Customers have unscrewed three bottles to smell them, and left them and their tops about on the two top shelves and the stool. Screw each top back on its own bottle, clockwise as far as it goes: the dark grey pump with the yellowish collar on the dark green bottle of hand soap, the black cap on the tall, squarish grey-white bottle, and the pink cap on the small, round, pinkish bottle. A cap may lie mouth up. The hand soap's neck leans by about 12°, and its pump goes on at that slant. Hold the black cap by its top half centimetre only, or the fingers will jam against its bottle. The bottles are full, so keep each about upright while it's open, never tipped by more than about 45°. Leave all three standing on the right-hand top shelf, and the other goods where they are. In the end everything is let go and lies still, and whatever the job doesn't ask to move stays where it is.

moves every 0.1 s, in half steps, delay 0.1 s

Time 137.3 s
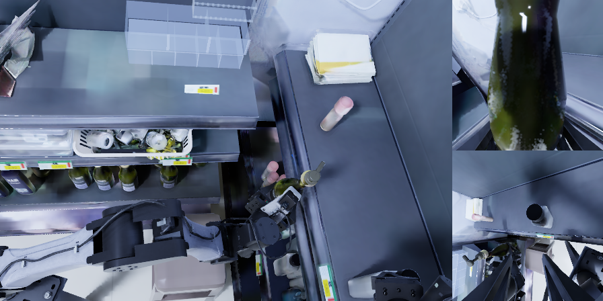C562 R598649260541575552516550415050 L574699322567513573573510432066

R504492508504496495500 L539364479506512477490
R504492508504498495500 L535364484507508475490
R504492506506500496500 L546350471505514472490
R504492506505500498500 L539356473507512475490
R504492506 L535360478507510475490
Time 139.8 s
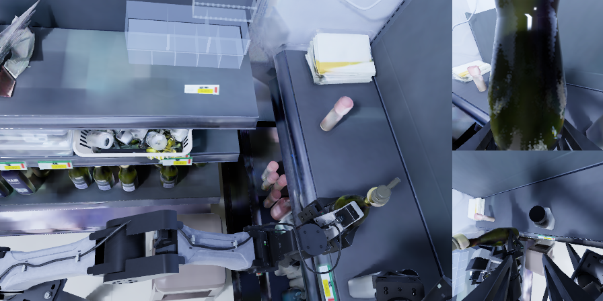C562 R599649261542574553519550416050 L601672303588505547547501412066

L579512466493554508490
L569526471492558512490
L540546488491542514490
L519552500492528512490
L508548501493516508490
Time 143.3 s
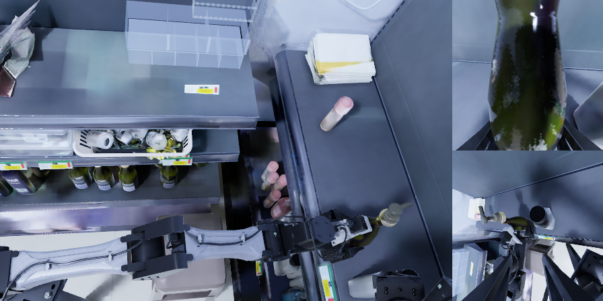C562 R599649261542573553519550416050 L616694296597517514515496401066

L498524499501500504527
L498524499501500504527
L497524501501500504524
L497538503501498511500
L494546504501496515500
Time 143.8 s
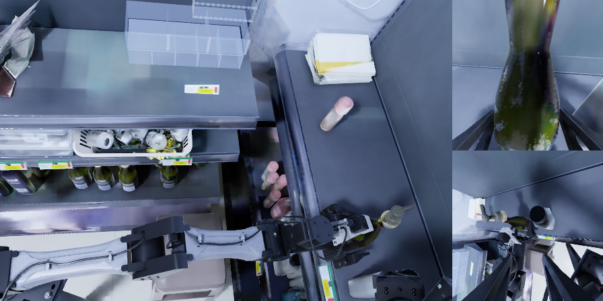C562 R599649261542573553519550416050 L616691296599511513514495401092

L494550504501496517500
L494552506501496517500
L494552506501496517500
L478546503501498515500
L464532500502498513500
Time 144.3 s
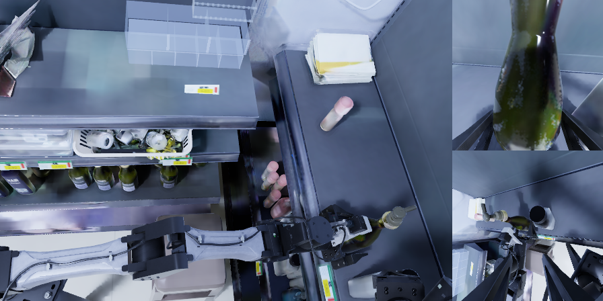C562 R599649261542573553519550416050 L616694296598514513514495401092

L446510496502498507500
L444438496503498492500
L432424496502496488500
L425410498501496484500
L449406500500496481500
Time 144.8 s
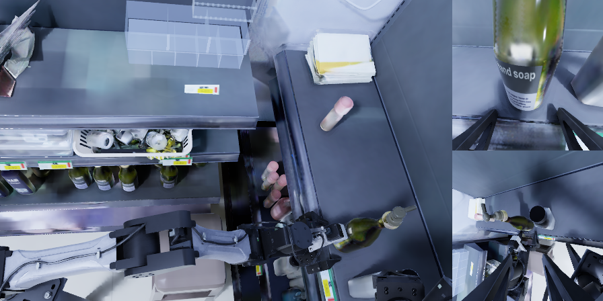C562 R599649261542573553519550416050 L603706294596525512514497401092

L446376505503496472500
L438346508507498462500
L447350507506498464500
L479350512506498464500
L474354514508498465500
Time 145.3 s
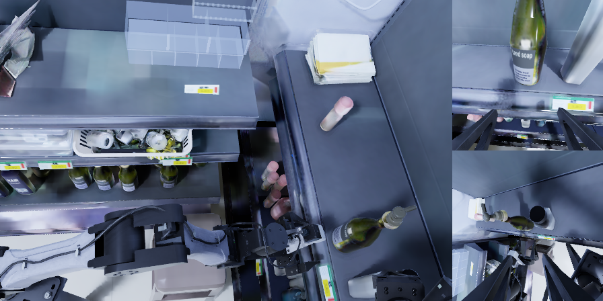C562 R599649261542573553519550416050 L591702293597523513514497401092

L447374512508498471500
L430382512508496475500
L451382513509498474500
L460378512510498472500
L463386510510500472500
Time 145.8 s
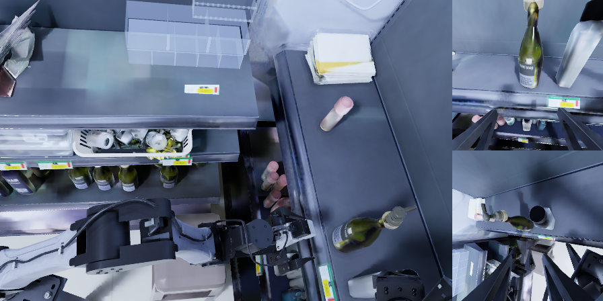C562 R599649261542573553519550416050 L583694293598516514515497401092

L459398509508500475500
L463400509508500475500
L468402506508500477500
L472404503510502478500
L473406504509502480500
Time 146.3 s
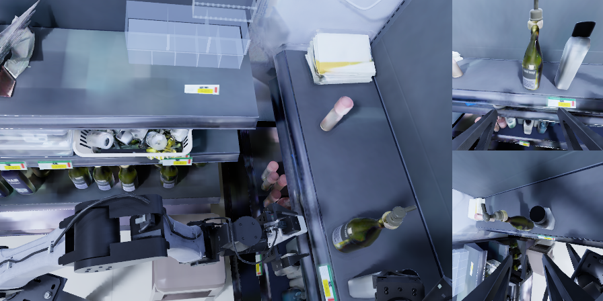C562 R599649261542573553519550416050 L577689294598511515515497401092

L473410504509502480500
L473414504508502482500
L475416504508502482500
L480420504508502482500
L484422503508502484500
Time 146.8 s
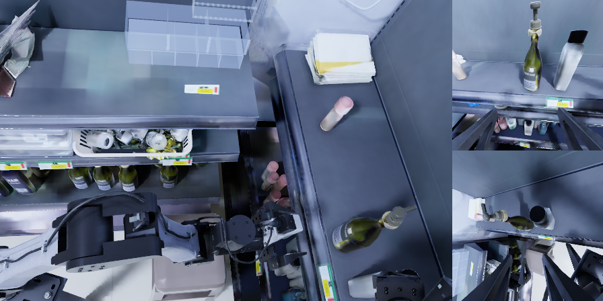C562 R599649261542573553519550416050 L575686294598509515515498401092

L484424503508502484500
L485426501507502486500
L485426501507502486500
L487426502507502486500
L490430503505502485500
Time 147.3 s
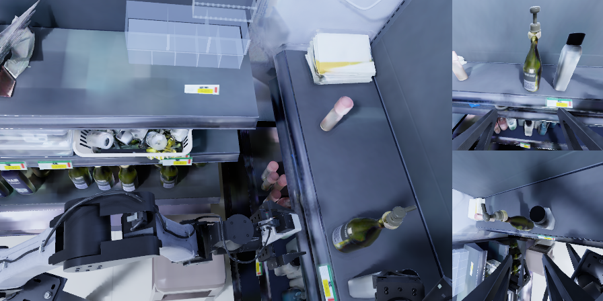C562 R599649261542573553519550416050 L574684294599508515515498401092

L495446502505500487500
L496474501503500492500
L499500497
L499512497
L501510498
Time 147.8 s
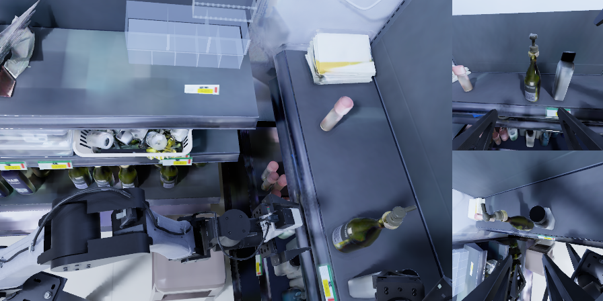C562 R599649261542573553519550416050 L573675295599500515515500401092

L501510498
L501510498
L501510498
L501508498
L501508498
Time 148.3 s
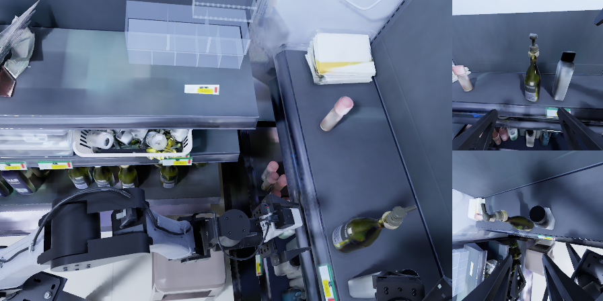C562 R599649261542573553519550416050 L573675295599500515515500401092

L501508498
L500508500
L500508500
L500508500
L500508500
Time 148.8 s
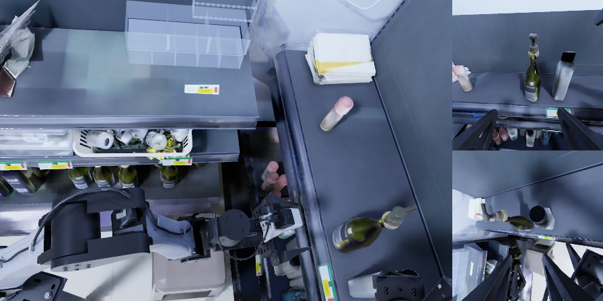C562 R599649261542573553519550416050 L573675295599500515515500401092

L499508502
L499508502
L500508500
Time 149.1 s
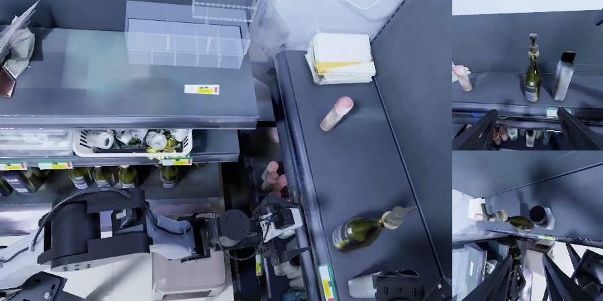C562 R599649261542573553519550416050 L573675295599500515515500401092

L500508500
L500508500
L499506502
L500506500
done
